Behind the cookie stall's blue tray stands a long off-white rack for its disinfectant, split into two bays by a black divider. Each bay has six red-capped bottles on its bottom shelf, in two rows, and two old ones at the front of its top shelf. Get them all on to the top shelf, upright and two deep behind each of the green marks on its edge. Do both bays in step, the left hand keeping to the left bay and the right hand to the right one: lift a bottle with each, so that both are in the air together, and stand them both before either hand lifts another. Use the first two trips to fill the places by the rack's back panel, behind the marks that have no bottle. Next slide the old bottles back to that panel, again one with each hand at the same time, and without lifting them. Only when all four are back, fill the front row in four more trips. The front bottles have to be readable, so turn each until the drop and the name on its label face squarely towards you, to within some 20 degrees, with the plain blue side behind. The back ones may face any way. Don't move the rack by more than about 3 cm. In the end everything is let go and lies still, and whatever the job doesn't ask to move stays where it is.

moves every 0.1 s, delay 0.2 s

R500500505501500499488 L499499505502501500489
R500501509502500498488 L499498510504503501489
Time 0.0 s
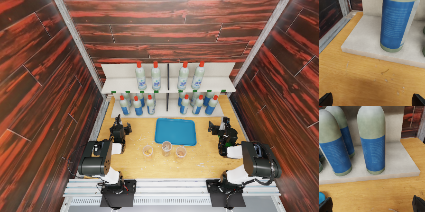C551 R601700374498522597599511500092 L426711375478542588597503523093

R502501523506499497494 L501494523510507502493
R503496537511499497500 L502487535517510503500
R504488547516499496500 L504478545522513503500
R503482545518499496500 L505469547525513503500
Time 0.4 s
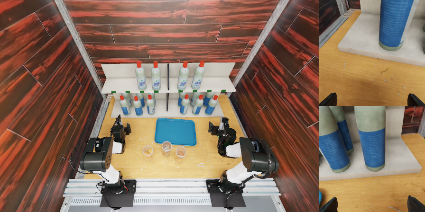C551 R602705378498525597599511500081 L426715378482541590598503519083

R501478535517499496500 L505465539524511503500
R500480528515499496500 L506467533522510503500
R499483524513499496500 L505472526519509502500
R499487522510499497500 L504478523516508502500
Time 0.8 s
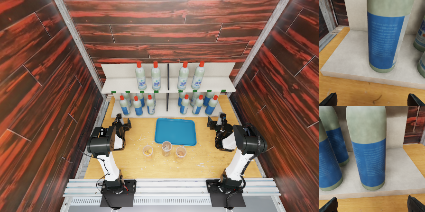C551 R603704390498513599600508501081 L428711391491524597600501509083

R498490517508499497500 L502481517513506502500
R498491514507499498500 L502483514511505502500
R498493513506499498500 L502485512510504502500
R498495513506499498500 L501488512509503501500
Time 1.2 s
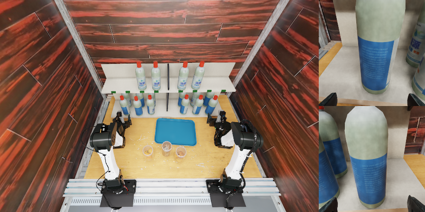C551 R604703395497507600600506502081 L429708397497513599600500503083

R498495513506499497500 L500490512508503501500
R498495510505499498500 L499491509506502501500
R498494509505500497500 L499491508506502501500
R498494508505500497500 L500492508506502501500
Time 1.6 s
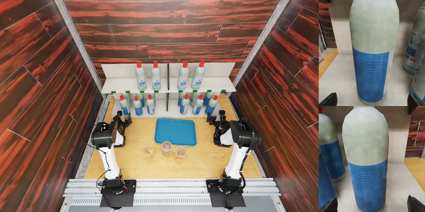C551 R604703398497505600600505502081 L429706400500508600600500500083

R498495507504500497500 L499494506505502501500
R498496505503500498500 L498495504504501500500
R498496504503500498500 L498495502503500500500
R499496504503500499500 L498495502
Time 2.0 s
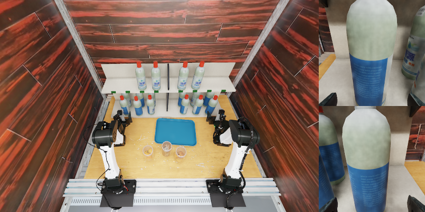C551 R604703399497503600600503503081 L430706401502505600600501498083

R499496504 L498496502
R499497503 L498496502
R499498502 L498497502
L498498502
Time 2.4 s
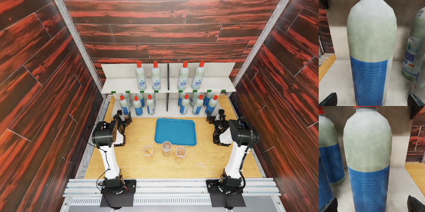C551 R604702400497501600600502503081 L430705402502504600600501498083

hold
hold
hold
hold
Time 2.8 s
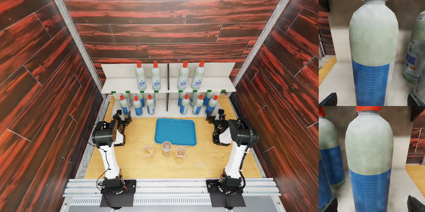C551 R603702400497500600600502503081 L429704402502503600600501498083

hold
R497502506 L501503505
R494504511 L502505511
R494505520 L503506520500501500500
R496507525 L505506526
R499507524 L504505525
R500508521496500500500 L504506521497501500500
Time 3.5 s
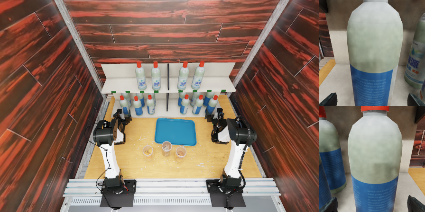C551 R601701406496497600600502504081 L429704408502500600600501498083

R500509515495500500500 L505508516496501500500
R500509512495499500500 L506509513495501500500
R499510509496500500500 L506510510495501500500
R499510507496500500500 L506509508496501500500
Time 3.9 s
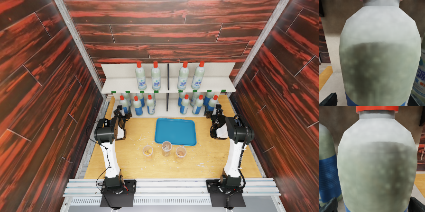C551 R602701412497497600600501503081 L428703414502499600600501498083

R499509505496500500500 L506509505496501500500
R499508504496499500500 L506509504496501500500
R500507502497500500465 L506507502497501500464
R500507501497500501465 L506506502497501500464
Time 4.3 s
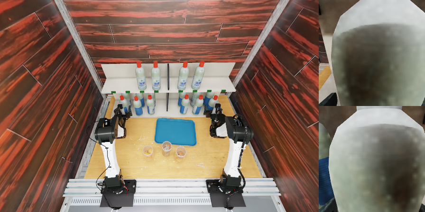C551 R602702414497498600600501503081 L428704416502500600600501498083

R500507500497500501482 L506506501497500500480
R499507500497499501489 L503507501497499500490
R500493498497499501489 L503492499497500500490
R501479496497499501489 L502478496497500500490
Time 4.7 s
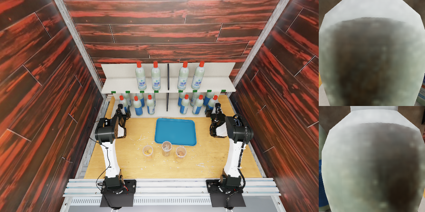C551 R602702415498498600600501502058 L429704416503500600600502497058

R503474492 L500474491
R505470488499500500490 L498470487500500499490
R507461480504500500490 L494464477505499500490
R509453475507501500490 L491457470508499500490
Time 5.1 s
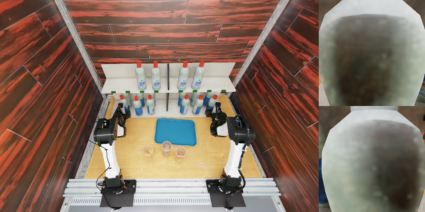C551 R602701413497506600600502503058 L429704415503509600600501497058

R511436469509501500490 L491441463510499500490
R511419468512501499490 L489424462512499501490
R507420479515500499490 L491425475514499501490
R503424492519499498490 L495428490518500502490
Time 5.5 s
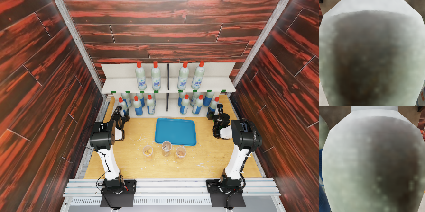C551 R604700403498517599600504501057 L427704403501518598600499499058

R502419494519498498490 L496419494519501502490
R504412489516499498490 L495412489517501502490
R504411491518499498490 L495412490518501502490
R504414495522499497490 L495416494521501502490
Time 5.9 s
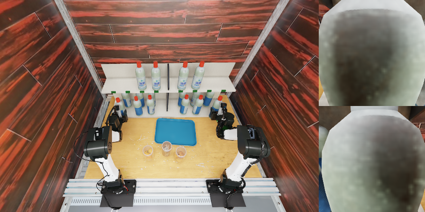C551 R605693400498520598600505501057 L426697399501521598600499499058

R504411498521499497490 L496414497519501502490
R503425500518499498490 L497430499516501502490
R503423501519499497490 L497429500518500502490
R502422503523499497490 L496427502522500503490
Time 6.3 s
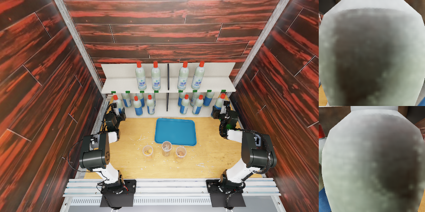C551 R606686398498521598600505501057 L426689397501521598600498499058

R502426503523499497490 L497430502522500503490
R504409500522500497490 L495411500522500503490
R504408500523500497490 L495408501523500503490
R503412501523500496490 L495412501523500503490
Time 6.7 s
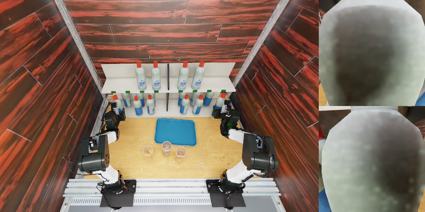C551 R606684398497522598600506501057 L425688396501523597600498499058

R503410501521499496490 L495410501521501503490
R504410500516499497490 L495412499515501502490
R504420499514500498490 L496422499513501502490
R503427497516500497490 L498430497515500502490
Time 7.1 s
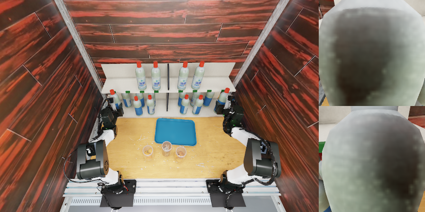C551 R607670399498516599600505502057 L424673398501517599600498499058

R501423499516499497490 L499426499515501502490
R502418504513499498490 L497420503512501502490
R503421503514500497490 L497422503513501502490
R502428500516500497490 L498428500516501503490
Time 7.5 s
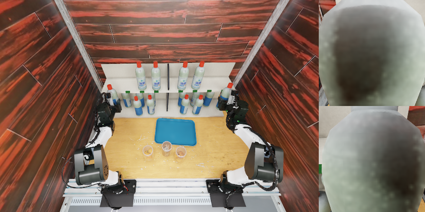C551 R608661400498517598600505502057 L423664399501519598600498499058

R501436502515500497490 L498435501515501503490
R502437507512500498490 L498436506512501502490
R501432510514499497490 L498431510514501503490
R500432511517499497490 L498431511516501503490
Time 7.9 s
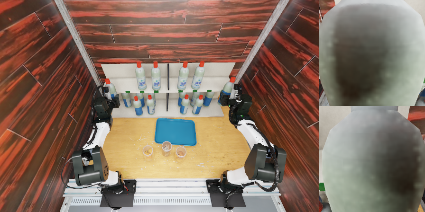C551 R608652402498517598600505502057 L422655401502519598600498499058

R500447505515499497490 L499447505515501503490
R499459502513499498490 L500461502512501502490
R500464500512500498490 L500466500512500502490
R499461500513500497490 L500464500513500502490
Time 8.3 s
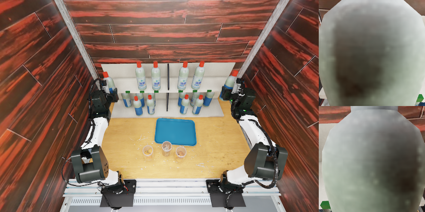C551 R609645405497514599600505502057 L422647404502516599600498498058

R500457500515500497490 L500459500515500503490
R501455500516500497490 L500457499515500503490
R501456500516500497490 L500457499515500503490
R500459500515500497490 L500459499515500503490
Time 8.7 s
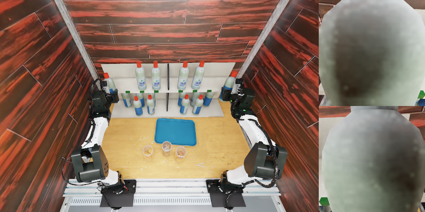C551 R609645405497516599600505502057 L422648404502518598600498498058

R499466499513500498490 L500463499514500503490
R499473498510500498490 L500471498511500502490
R500481498507500499490 L500478498508500501490
R500486497505500499490 L500484497506500501490
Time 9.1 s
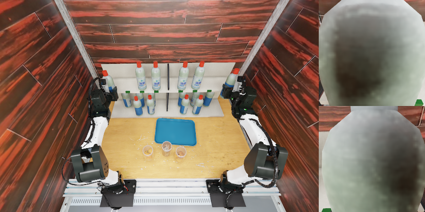C551 R609639406497507600600503502057 L422642405502510599600500498058

R500490497504500499490 L500489497504500501490
R499493497 L500494498
R499496498
L500504500
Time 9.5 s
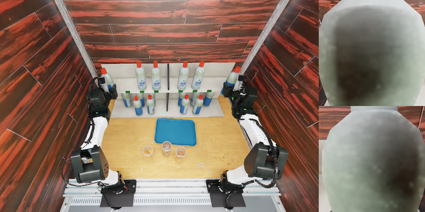C551 R609636406497503600600502502057 L422637404502504600600501498058

R500504500 L500506501
R501506500 L500506501
R500506500 L500506501
R499504507 L500504507
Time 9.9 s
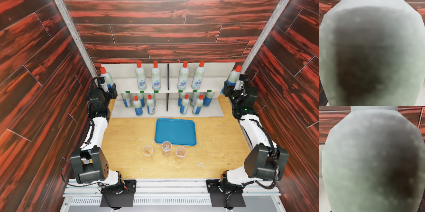C551 R609634405497501600600502502057 L422636404502503600600501498058

R498501514 L501501514
R499497528 L500498528498501499490
R501495541498499501490 L499498541
R500503545496499501490 L498506544496501499490
R501514547494499501490 L499515545494501499490
R501521548492500502490 L500520546493501498490
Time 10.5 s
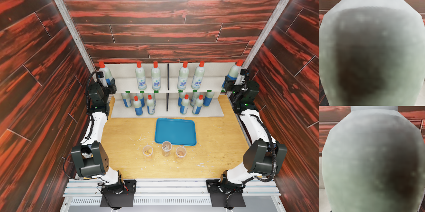C551 R609625414497495600600501503057 L420629413502498600600502498058

R501522548493500502490 L501519546494501499490
R502525549493500502490 L501521547494500499490
R502526549493501501490 L501522547495500499490
R503525540494501501490 L502522538495500499490
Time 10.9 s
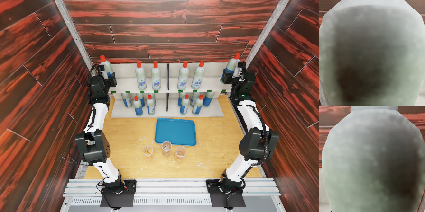C551 R610625427495496600600501505057 L419629426503499600600502497058

R502527539494501501490 L501525537495500499490
R502529539493501501490 L500526537494500499490
R502530538494501501490 L500527536495500499490
R501535533494502501490 L501532532495500499490
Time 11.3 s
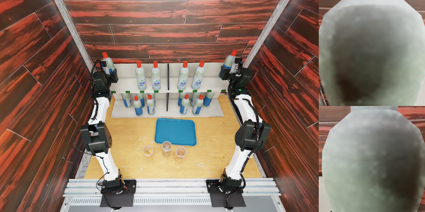C551 R610627439495496600600501505057 L418631438503499600600502497058

R501540522493502502490 L503538521494500499490
R501541515493502502490 L504539514494500499490
R502536511494502501490 L504533509495499499490
R502533509495502501490 L504531507496499499490
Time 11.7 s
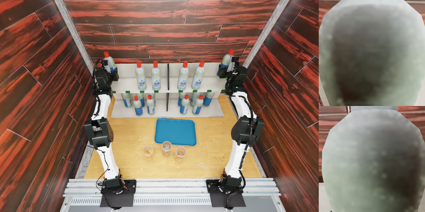C551 R611632445495497600600501505057 L417636444503500600600502497058

R502533509496502501490 L504530507496499499490
R502533509496502501490 L503528507497499499490
R502530508496502501516 L503524507497499499517
R502527508496501501516 L503523507497499499517
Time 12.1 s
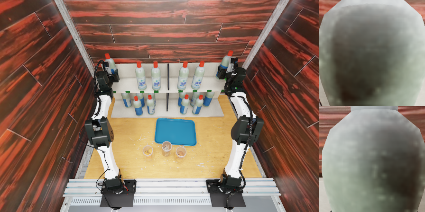C551 R611634446495498600600501505057 L417638444503501600600502497058

R502527508495501501512 L503524507496500499512
R503543509488501502500 L503540508489500498500
R505553503484502503500 L500551502485499497500
R508555496483502503500 L497553495484499497500
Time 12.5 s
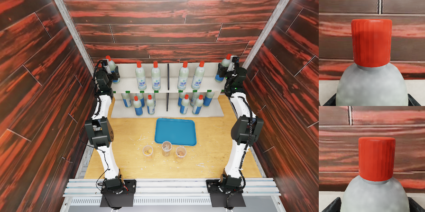C551 R611627445495486599600499505072 L417630444503489599600504497073

R510552481483502503500 L495549480485498497500
R510538467487502502500 L493535467488498497500
R508524465490502502500 L494523465491498498500
R500521466493501502500 L502521466493499498500
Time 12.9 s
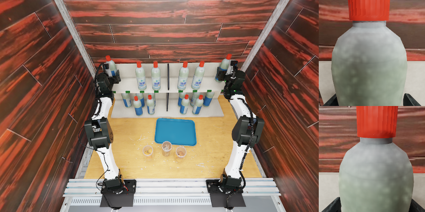C551 R611636441496495600600501504072 L418639439503497600600502497073

R489529469492499502500 L511530469492500498500
R481544470489498502500 L519545471489501498500
R480551470488498502508 L520551471489500498509
R478551469489498502508 L522550470489500498509
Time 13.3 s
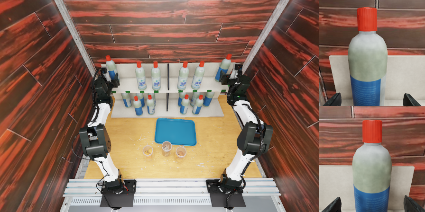C551 R610633428497491600600500503072 L420636426502494600600503498073

R481549468490499502505 L520548469490499498505
R484549468490500502500 L518547469491499499500
R484550469491501502500 L518549469491498499500
R484552470490501501500 L517552471491498499500
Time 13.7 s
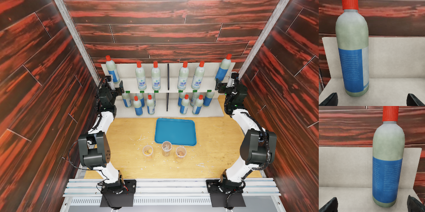C551 R603640416494492599600500506081 L428642415504494600600502496081

R483558475490500501500 L518557475490498499500
R483561478490500501500 L517560479490498499500
R484564481489501501500 L517562481490498499500
R483567485489501501500 L517565485490498499500
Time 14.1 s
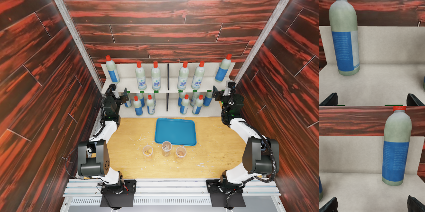C551 R597647406493491599600500507081 L435650405504494600600502496081

R483566488490501501500 L517566487490498500500
R484566489491501501500 L516565489491498500500
R485570493490501500500 L516570492490498500500
R485577496488501500500 L515576495489498500500
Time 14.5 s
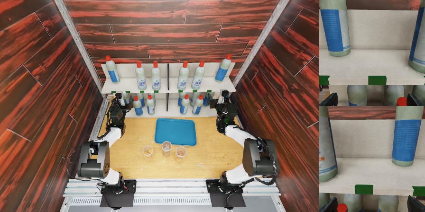C551 R590658401491490599600501509081 L442660400505493600600502496081

R485580497488501500500 L515578496489498501500
R485580498488501500500 L515576497489498501500
R486578499489501500500 L514574497490498501500
R487573499489501499500 L513570498490498501500
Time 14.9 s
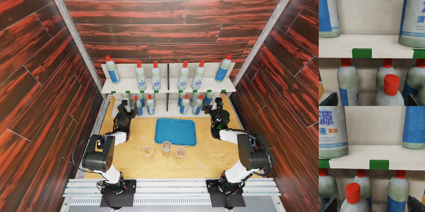C551 R584671400490491599599501510081 L448674399505494600600501495081

R490569499489501499500 L510567499490497501500
R492563499489501499500 L507561499490497501500
R495559500489501499500 L504557499490498502500
R496555499488501499500 L502551498490498502500
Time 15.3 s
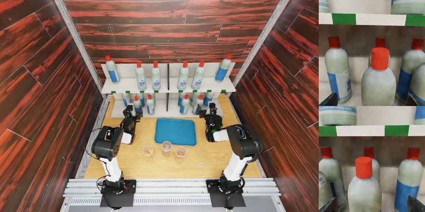C551 R580683401489490599599502511081 L453686400504494600600501496081

R497552499488501499500 L501549499489498502500
R497549499488501498500 L502547499489499502500
R498550500487501498500 L502546500488499502500
R498549501487501498500 L502546500488499503500
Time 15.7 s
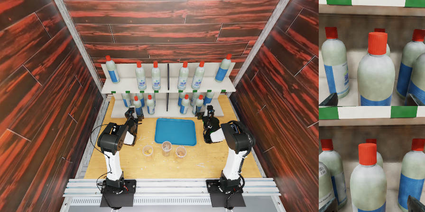C551 R578688401490489599599502511081 L454690400503492600600500497081

R498548501487501498500 L502545500488499503500
R498545501487501498500 L502544500487499503500
R499546500486500498500 L501545500487499503500
R499547501486500498500 L501546500487499503500
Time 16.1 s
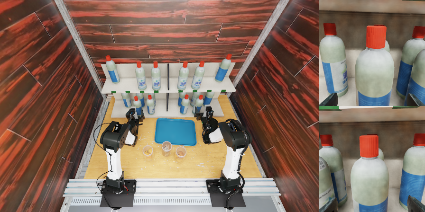C551 R578690401490488599599502510081 L455693401502491600600500497081

R499547500486500498500 L501546499486500503500
R500547500485500498500 L501545498486500503500
R500544499486500498500 L500540498487500503500
R500543499486500498500 L500540498487500503500
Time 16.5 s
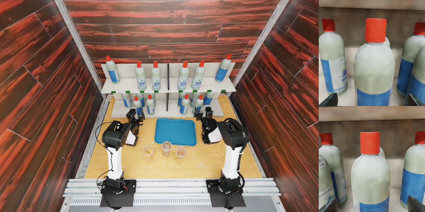C551 R577692402490488599599502510081 L455694401502491600600500498081

R500543499485500498500 L500540498487500503500
R500543499485500498500 L500540498487500503500
R500540499486500498500 L500536498487500503500
R500533498488500498500 L500528497489500502500
